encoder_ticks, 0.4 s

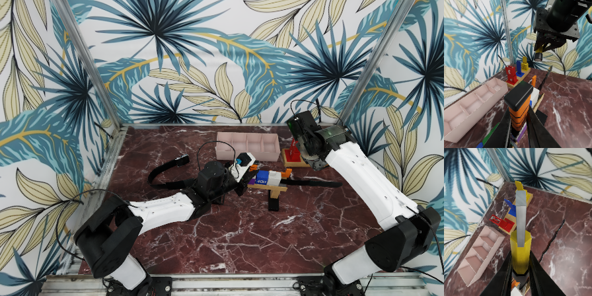R joints 22 88 92 -71 38 79, 353 -268 262, 50 -44 -75, -83 -50 -26, 22. L joints -46 91 49 33 10 6, 313 -61 225, 54 -82 -16, -84 -54 -7, 20. Camera -116 55 865, 63 -1 -77, -1 -100 1
2298,3055,3097,1245,2477,2950,22,1524,3078,2601,2424,2157,2122,20

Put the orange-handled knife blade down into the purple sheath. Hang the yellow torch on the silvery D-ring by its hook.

2298,3055,3097,1245,2477,2950,0,1528,3101,2586,2465,2161,2124,0
